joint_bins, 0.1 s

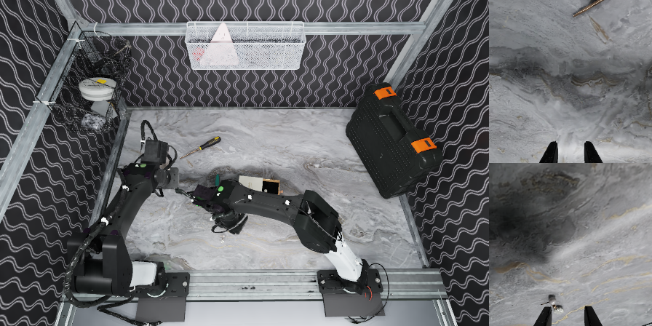R joints 65 127 103 -69 0 96, 173 72 54, -2 -4 -100, -50 -86 4, 26. L joints -5 79 56 -42 -4 -5, 321 288 124, 42 3 -91, 2 -100 -3, 23. Camera -109 36 947, 51 -1 -86, -2 -100 0

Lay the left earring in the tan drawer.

130 131 131 127 129 133 72 128 128 128 128 128 129 65
